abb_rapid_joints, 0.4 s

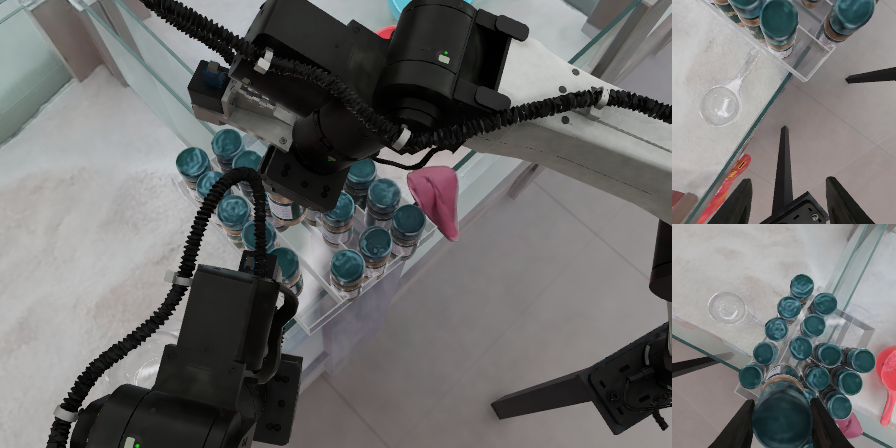R joints 44 119 131 -74 0 1, 350 30 244, 34 33 -88, 68 -73 -1, 39. L joints -41 73 72 -72 -1 -3, 197 141 189, 22 -17 -96, -61 -79 0, 51. Camera 101 103 771, 31 -16 -94, -47 -88 0
T_ROB_R: MoveAbsJ [44.3,118.7,131.0,-73.9,0.5,1.2], vmax, fine, tool0;
T_ROB_R: g_MoveTo 39.3;
T_ROB_L: MoveAbsJ [-41.2,73.5,72.1,-72.3,-1.2,-3.4], vmax, fine, tool0;
T_ROB_L: g_MoveTo 51.3;

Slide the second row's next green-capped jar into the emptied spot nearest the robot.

T_ROB_R: MoveAbsJ [43.8,114.9,117.7,-65.1,0.3,0.8], vmax, fine, tool0;
T_ROB_R: g_MoveTo 28.3;
T_ROB_L: MoveAbsJ [-41.2,73.6,72.1,-72.3,-1.2,-3.4], vmax, fine, tool0;
T_ROB_L: g_MoveTo 51.9;
